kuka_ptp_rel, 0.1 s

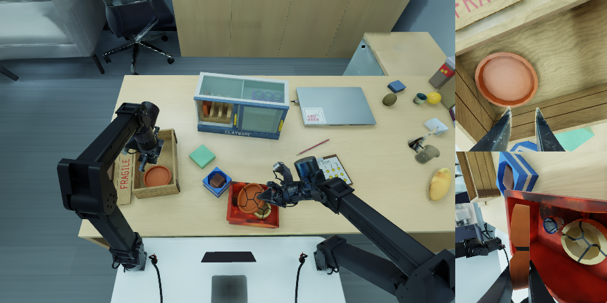R joints 26 58 36 -33 -40 45, 168 -97 120, 8 76 -65, -7 -64 -76, 15. L joints -7 98 81 -71 -2 -87, 320 268 100, -1 0 -100, 98 -18 -1, 25. Camera -113 30 866, 52 -2 -85, 0 -100 2

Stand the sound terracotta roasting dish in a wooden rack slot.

R: PTP_REL {A1 0.19, A2 0.01, A3 -0.08, A4 0.24, A5 0.09, A6 0.19}
R: GRIP(0.0)
L: GRIP(25.9)
